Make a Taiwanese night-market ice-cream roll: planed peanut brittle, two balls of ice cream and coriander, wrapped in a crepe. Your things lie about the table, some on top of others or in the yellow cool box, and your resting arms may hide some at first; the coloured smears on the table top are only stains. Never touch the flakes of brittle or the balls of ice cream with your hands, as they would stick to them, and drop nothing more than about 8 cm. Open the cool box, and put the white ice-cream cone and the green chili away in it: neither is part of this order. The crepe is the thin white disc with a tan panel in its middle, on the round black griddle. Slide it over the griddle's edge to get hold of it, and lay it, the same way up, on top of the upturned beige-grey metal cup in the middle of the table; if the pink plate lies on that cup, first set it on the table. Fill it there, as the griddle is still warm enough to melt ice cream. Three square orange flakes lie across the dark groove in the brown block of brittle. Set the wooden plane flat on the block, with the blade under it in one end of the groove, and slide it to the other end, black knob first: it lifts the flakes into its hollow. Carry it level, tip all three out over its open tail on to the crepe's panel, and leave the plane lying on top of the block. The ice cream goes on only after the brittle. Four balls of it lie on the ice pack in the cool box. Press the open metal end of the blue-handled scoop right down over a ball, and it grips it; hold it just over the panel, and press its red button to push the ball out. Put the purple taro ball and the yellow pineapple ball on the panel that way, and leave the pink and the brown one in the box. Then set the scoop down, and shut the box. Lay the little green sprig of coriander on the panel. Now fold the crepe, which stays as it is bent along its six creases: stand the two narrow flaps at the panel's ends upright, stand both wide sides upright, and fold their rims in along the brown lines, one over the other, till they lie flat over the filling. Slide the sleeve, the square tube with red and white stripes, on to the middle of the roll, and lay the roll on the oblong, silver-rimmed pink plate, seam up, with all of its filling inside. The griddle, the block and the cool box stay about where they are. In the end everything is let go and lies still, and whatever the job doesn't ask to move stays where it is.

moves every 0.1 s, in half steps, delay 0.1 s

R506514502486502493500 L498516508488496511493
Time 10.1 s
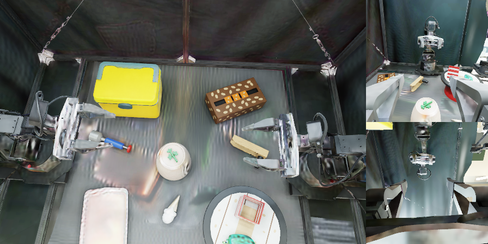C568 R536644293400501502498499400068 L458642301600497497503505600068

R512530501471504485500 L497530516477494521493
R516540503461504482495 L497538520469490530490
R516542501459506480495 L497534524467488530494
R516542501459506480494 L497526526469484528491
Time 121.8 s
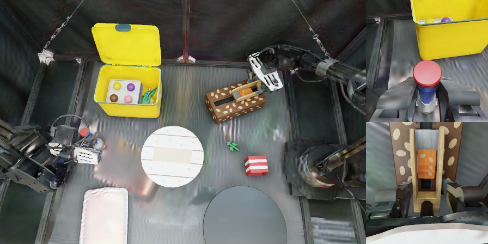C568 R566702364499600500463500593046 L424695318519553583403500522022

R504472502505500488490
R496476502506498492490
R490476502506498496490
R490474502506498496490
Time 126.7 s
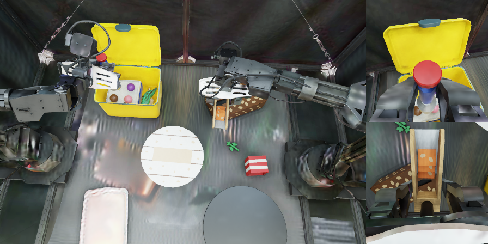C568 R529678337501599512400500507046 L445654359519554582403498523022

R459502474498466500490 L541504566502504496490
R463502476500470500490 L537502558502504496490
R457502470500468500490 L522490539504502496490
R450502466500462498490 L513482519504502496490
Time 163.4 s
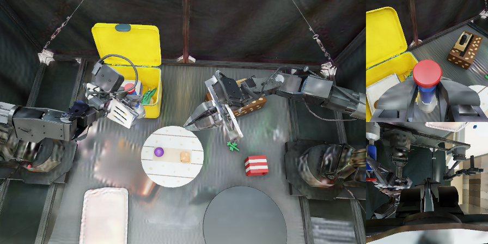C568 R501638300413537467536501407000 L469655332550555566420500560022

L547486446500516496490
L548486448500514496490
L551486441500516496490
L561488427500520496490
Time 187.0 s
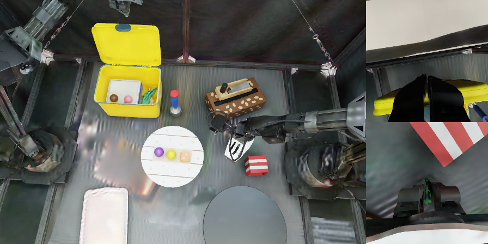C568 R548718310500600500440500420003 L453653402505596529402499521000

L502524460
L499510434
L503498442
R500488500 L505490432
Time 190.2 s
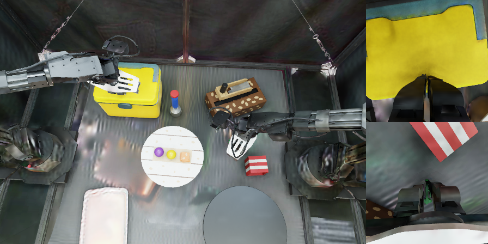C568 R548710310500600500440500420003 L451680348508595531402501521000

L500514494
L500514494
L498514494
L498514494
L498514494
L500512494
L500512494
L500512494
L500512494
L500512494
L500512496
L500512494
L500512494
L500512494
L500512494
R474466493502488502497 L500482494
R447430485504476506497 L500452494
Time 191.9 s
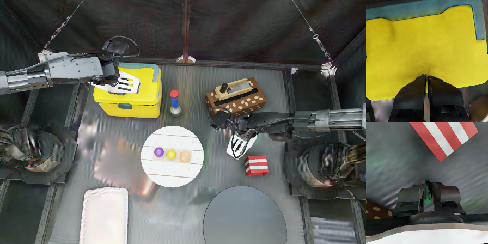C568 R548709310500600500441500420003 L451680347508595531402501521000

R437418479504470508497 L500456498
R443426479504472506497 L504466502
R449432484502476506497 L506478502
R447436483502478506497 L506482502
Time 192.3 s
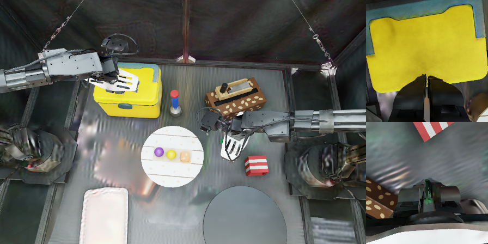C568 R538697306496600502454500411003 L450677347505596529402498521000

R445438483502478506497 L506482502
R443440481502478506497 L506482502
R439446481502476504497 L506484502
R437450479502476504497 L506484502
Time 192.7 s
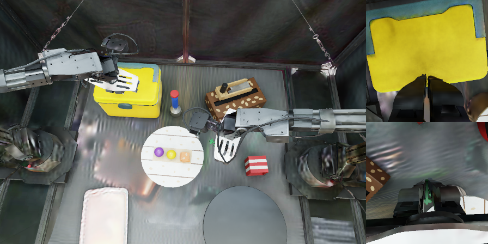C568 R529686303491600503466500406003 L450677347504596529402498521000

R437454479502478504497 L506484502
R431462477502478506497 L506484502
R429472475500478506497 L506484502
R433480477500480504497 L506488502
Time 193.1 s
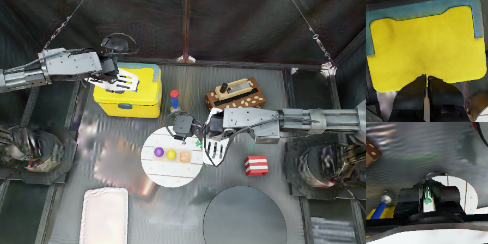C568 R517678300488599503480500402003 L450676347505595529402499521000

R451486482500486502497 L504492502
R463498486500488502497 L502496500
R465508488500490504497
R476508491500492502497
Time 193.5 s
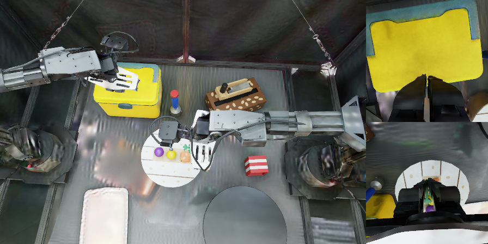C568 R510676298486599502488500401003 L451675347506595530402500521000

R480512493
R484514493498496502497
R484518493
R488516493
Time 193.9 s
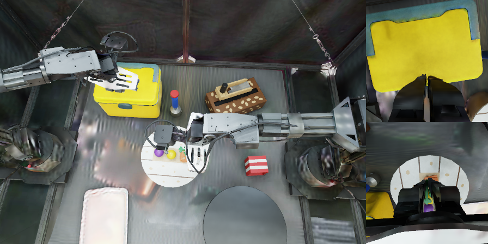C568 R506678297485599502491500400003 L451675347506595530402500521000

R494518494
R498518494
R500522496
R502520496
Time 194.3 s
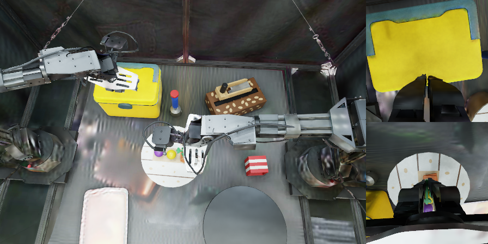C568 R505680296484599501491500400003 L451675347506595530402500521000

R502514496
R504510496
R504508496
R504508496
R502506496
R502506496
R502506496
R502506496
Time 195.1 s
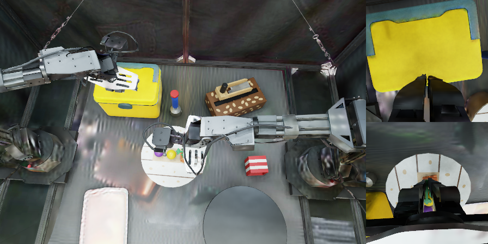C568 R505682296484599501491500400003 L451675347506595530402500521000

R502504496
R502504498
R502504498
R502504498
R502504498
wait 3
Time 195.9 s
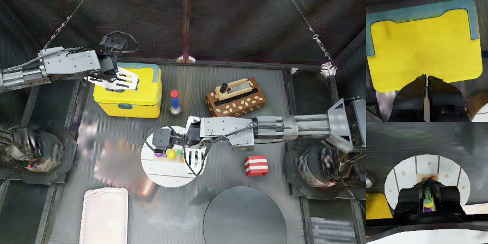C568 R505682296485599501492500400003 L451675347506595530402500521000

hold
L504492490500510492500
L505482478499520484500
L505486470501528478500
L502498468501532474500
L502508468503534474500
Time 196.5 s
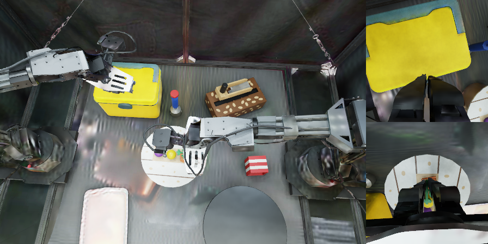C568 R505683296485599501492500400003 L452672344520594529406510534000

L503512470505534474500
L503514470507532474500
L501516472507530474500
L501516474511528473500
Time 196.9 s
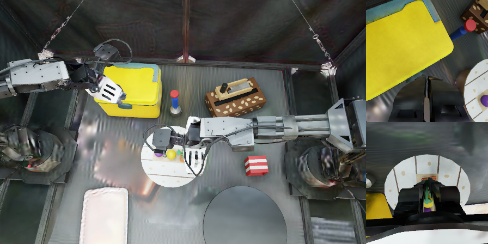C568 R505683296485599501492500400003 L454672338542587526420522555000

L501518474513528473500
L503520474515526473500
L503522472517526473500
L503524470519526475500
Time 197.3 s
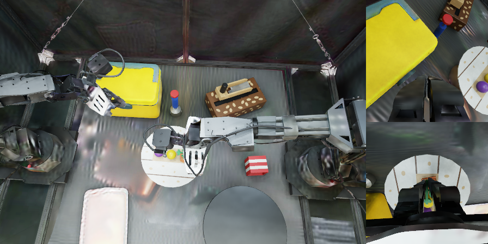C568 R505683296485599501492500400003 L454673333561576524436528572000

L505524470521526477500
R500498500500500500514 L504526466523526477500
R500498500500500500512 L504530464523524479500
R508470500500500500509 L504530466525522483500
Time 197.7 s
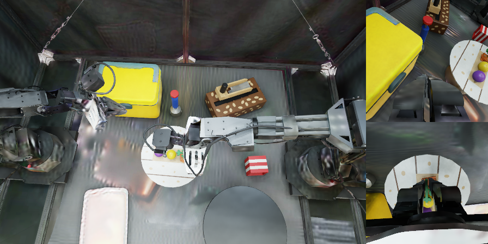C568 R505683296485599501492500400009 L455675328576561523454524586000

R516442499 L502532468525520485500
R512436501 L501528476520516491500
R512426501505498512500 L499530476524516493500
R516422503507496518500 L501534474528518493500
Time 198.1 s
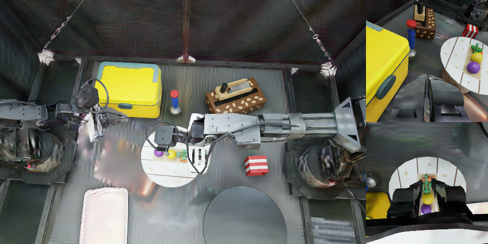C568 R507676296485599501492500400013 L457678323584550522467515593000

R516432503513492529500 L500536468534520492500
R516456505518492535500 L500538466536520494500
R514476503520490539500 L498538468534516498500
R514480505518488541500 L499536472536514500500
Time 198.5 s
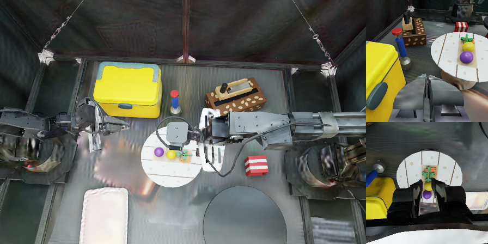C568 R510666296469595508496507400013 L458681317590539519482494598000

R516488507518488541500 L497534474536514502500
R518496509518486541500 L495534476538512504500
R518506507518484541496 L495534478540512506500
R516516505518482539500 L495534478540512506500
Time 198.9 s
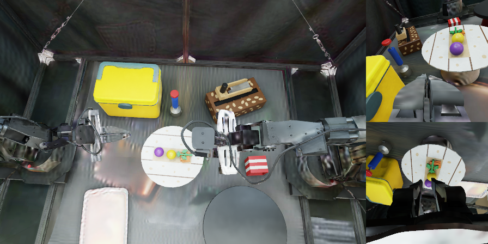C568 R513664297445583514502517402013 L459684312592533519491471595000

R514526505518480539500 L495534480540510506500
R512530503516478537500 L495532482542510508500
R512534501514476537500 L493530484542510508500
R514538503512476535500 L491530486543508510500
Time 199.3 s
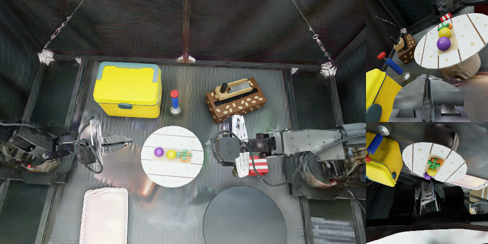C568 R516667297425565512510529405010 L460686308594530519499447585000

R516542507510476536500 L491528488544508508500
R518546507506476536500 L493528488544506508500
R520554505498474532495 L494526490544506508500
R522558505489472531495 L496522490544506508500
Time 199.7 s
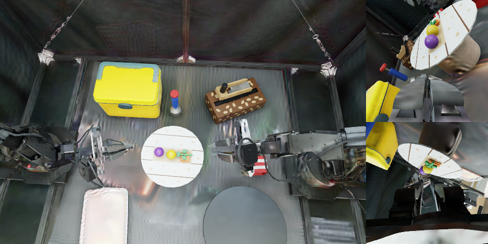C568 R519673296411546502518538409009 L460689304594527521506426567000

R522562505479472523493 L498520492544504506500
R520560501471472519500 L500518490544504504500
R516554499463476514500 L500518490544504504500
R512548497457480512500 L500516492546502504500
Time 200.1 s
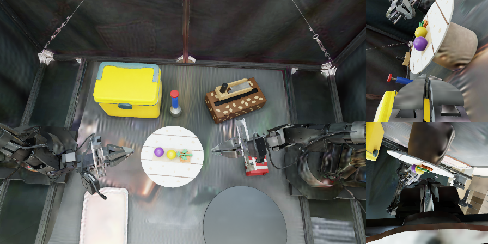C568 R521682297406530482528532409000 L461691301594524523511411544000

R508542498454482510500 L498516494546502504500
R506538500452484508500 L498516494546502504500
R498532502464490506500 L500516498534500502500
R496528502476496503500 L500516502522498501500
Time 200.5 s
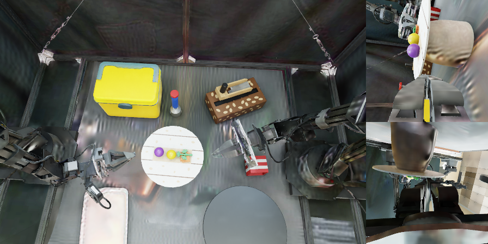C568 R522689296408517465537512408000 L462693299595518526514403519000

R494524502486498501500 L498514506516498501500
R494522504490498500500 L496512506514498501500
R494520504492500500500 L496512506512498501500
R496520504490500500500 L498512506512498501500
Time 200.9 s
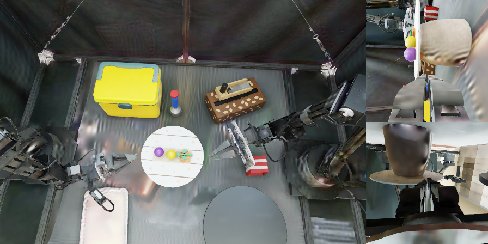C568 R521692296409513461540505408000 L463694298595516528514401510000

R494520504490500500500 L498512506512498501500
R496514504492500500500 L496508506508498502500
R500510504 L492506508
R502506502 L492506510
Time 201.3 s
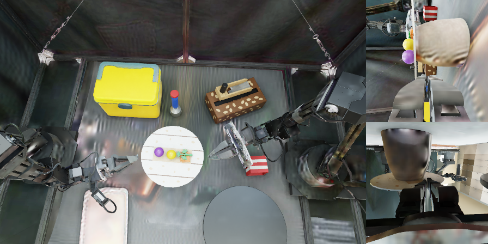C568 R520694296409510460540502409000 L463695297595514528514401505000

R502506502 L492504508
R502506504 L492504510
R504506502 L492504510
R504506502 L492504510
R504506502 L492504510
R504506502 L492504510
R504506502 L492504510
R504506502 L492504510
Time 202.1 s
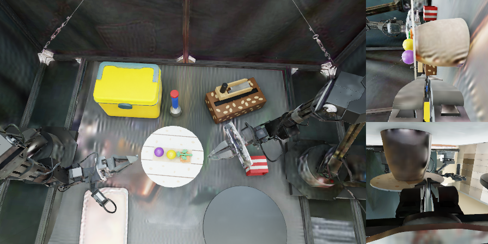C568 R520694296409510460541501409000 L463695297595514528514401504000

R502504504 L492504510
R502504502 L492504510
L492504508
L494502508
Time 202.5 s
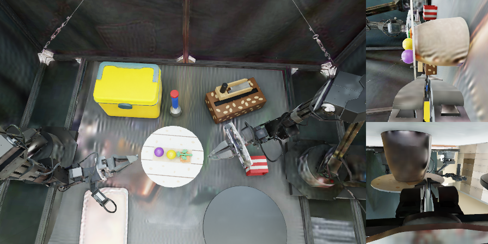C568 R520695296409510460540501409000 L463696297595514529514401504000

L494502506
L494502506
L496502506
L496502504
L494502506
L494502506
L494502506
L496502504
L496502504
L511500512
L527500517
L535494520
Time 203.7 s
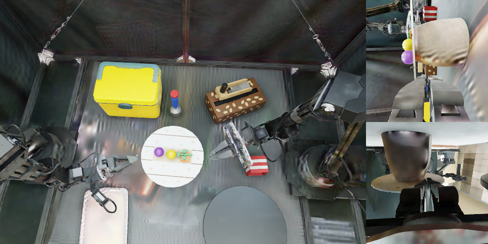C568 R520695296409510460540501408000 L464696298595514528514401504000

L535486518
L520474509
L510464504
L506460502
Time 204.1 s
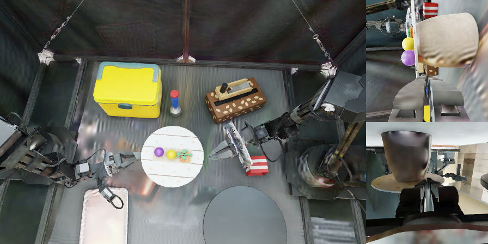C568 R520695296409510460540501408000 L468694300594515529515401503000

L506458502
L510462504
L516464503
L524468505
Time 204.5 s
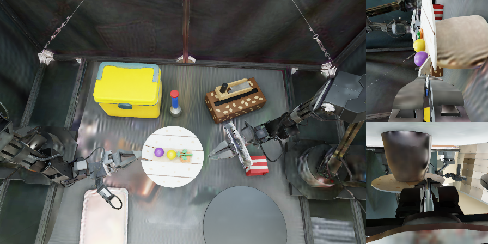C568 R520695296409510460540501408000 L470688300595515529515401503000

L530472503
L532478502
L532484500
L522488501
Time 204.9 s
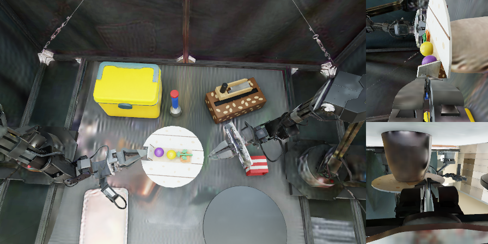C568 R520695296409510460540501408000 L474685300594516529516401503000

L512490501
L480496493
L451500484
L438508463502500492514
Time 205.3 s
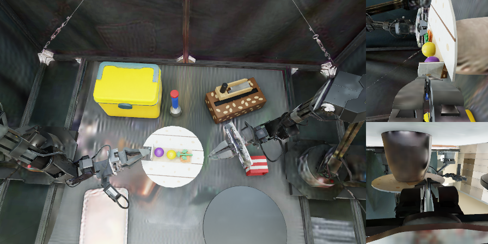C568 R520695296409510460540501408000 L473685300594515530515401504000

L444514451503498488510
L461524446507496484523
L475528447507496482516
L490520460505496484510
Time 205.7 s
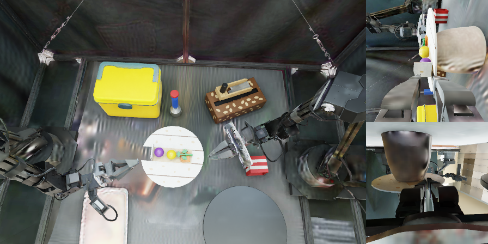C568 R520695296409510460540501408000 L465688291595508531508400502020

L511514483504496490500
L526510501502496494500
L526506509
L525502511
